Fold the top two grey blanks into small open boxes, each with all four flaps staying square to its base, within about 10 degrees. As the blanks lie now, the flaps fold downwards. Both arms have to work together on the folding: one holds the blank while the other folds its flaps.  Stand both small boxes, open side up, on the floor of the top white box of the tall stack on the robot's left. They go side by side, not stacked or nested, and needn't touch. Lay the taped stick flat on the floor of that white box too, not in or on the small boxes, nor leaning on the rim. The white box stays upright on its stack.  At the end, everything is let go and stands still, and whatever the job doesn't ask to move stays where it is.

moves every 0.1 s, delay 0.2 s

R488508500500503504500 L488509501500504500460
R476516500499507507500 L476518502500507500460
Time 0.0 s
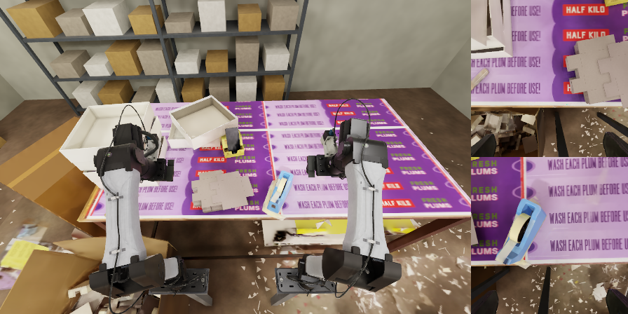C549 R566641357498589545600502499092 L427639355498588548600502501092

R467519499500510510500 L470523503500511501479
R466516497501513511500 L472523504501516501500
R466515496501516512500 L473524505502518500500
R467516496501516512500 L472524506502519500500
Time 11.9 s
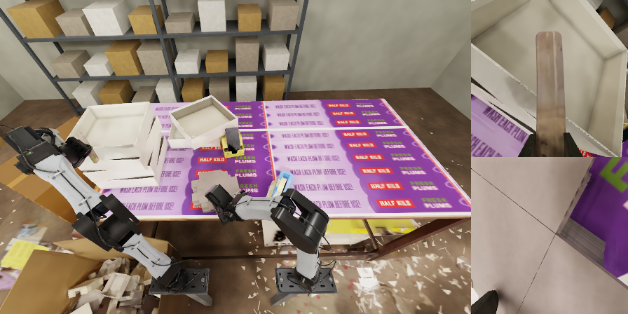C549 R471706358468581550548559435092 L358631379488558581567445549024

R495521478490492497500 L508479536510483492490
R495521479490492497500 L505488538508483490490
R495521479490492497500 L502493540508483490490
R495521479490492497500 L500491526506486493490
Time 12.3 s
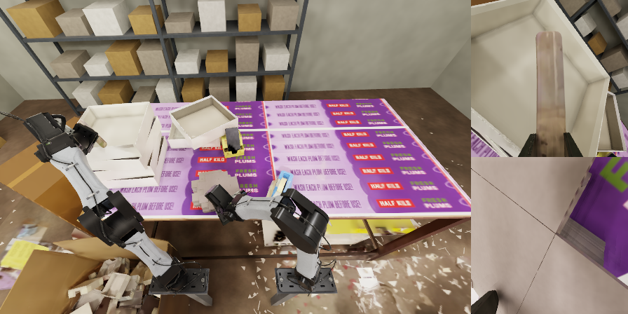C549 R471706358468581550548559435092 L361626393481551584558436551024

R495521479490492497500 L501485525507486494490
R495521478490492497500 L500478529510486495490
R495521478490492497500 L503477537511485495490
R495521479490492497500 L504483526508488496490
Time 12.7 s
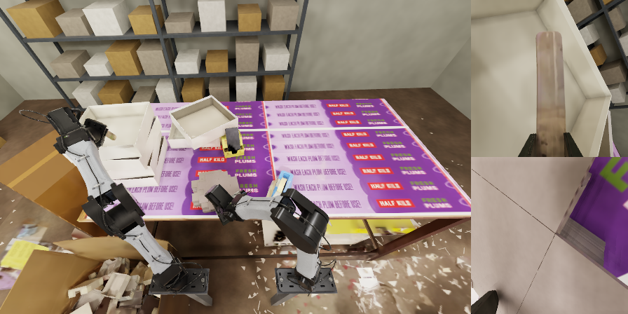C549 R471706358468581550548559435092 L361630404476550583545430555024

R495521479490492497500 L502489525508487495490
R495521479490492497500 L500488527509486495490
R495521479490492497500 L502490534510484495490
R495521479490492497500 L504489524508488496490
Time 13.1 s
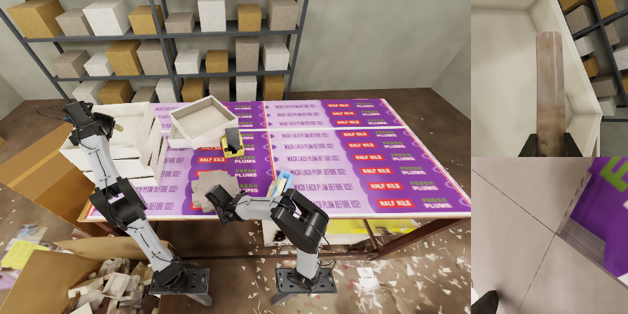C549 R471706358468581550548559435092 L362632416472548583535424555024

R495521479490492497500 L504497520506487496490
R495521479490492497500 L501499519506486496490
R495521478490491497500 L501503522506485496490
R495521479490492497500 L503499517505488498490
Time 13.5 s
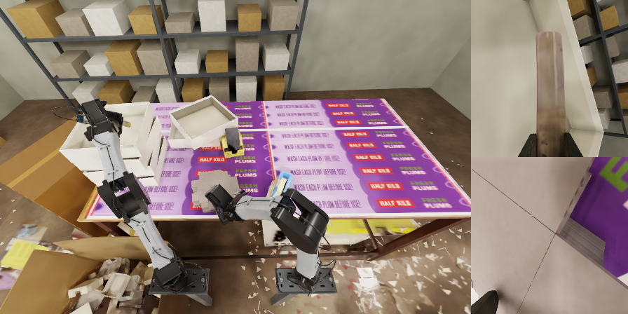C549 R471706358468581550548559435092 L363637426467547582524421556024

R495521479490492497500 L503501513504489498490
R495521479490492497500 L501497510505489499490
R495521479490492497500 L500495510505489499490
R495521479490492497500 L502497510504491499490
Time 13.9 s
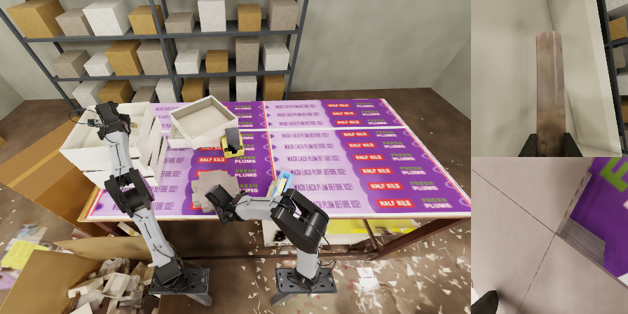C549 R471706358468581550548559435092 L364646432462550578515420558024

R495521479490492497500 L503497509504492500490
R495521479490492497500 L502490505504493501490
R495521479490492497500 L502486502503495501490
R495521479490492497500 L501487500502496501490
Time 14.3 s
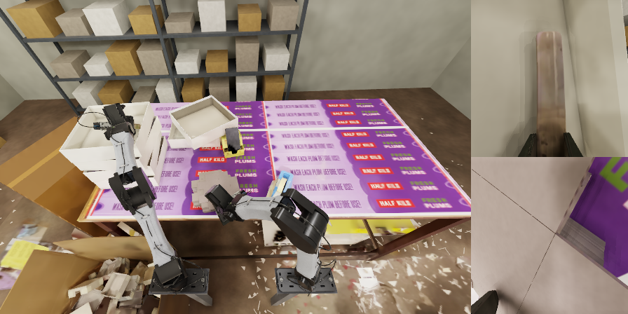C549 R471706358468581550548559435092 L364652436458551575509420559024

R495521479490492497500 L501489500501497501490
R495521479490492497500 L502491500501497501490
R495521479490492497500 L502493500500497501490
R495521479490492497500 L502496500499497500490
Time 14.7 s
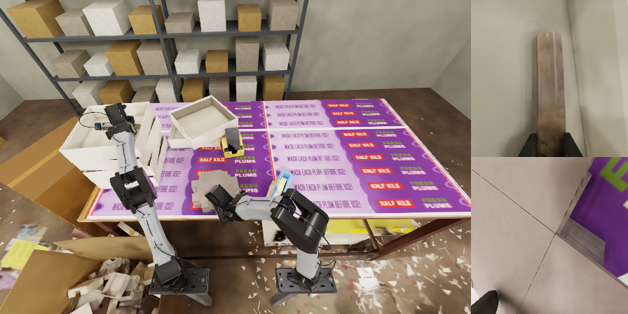C549 R471706358468581550548559435092 L364653436458552574507420560024

R495521479490492497500 L502496500500497500490
R495521479490492497500 L502496500500497501490
R495521479490492497500 L502496500500497501490
R495521479490492497500 L502496500500497501490
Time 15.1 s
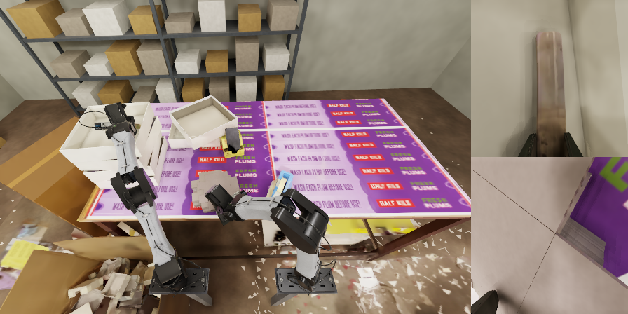C549 R471706358468581550548559435092 L364653436458553574507421560024

R495521479490492497500 L502496500
R495521479490492497500 L502496500
R495521479490492497500 L502496500
R495521478490492497500 L502496500
R495521479490492497500 L502496500
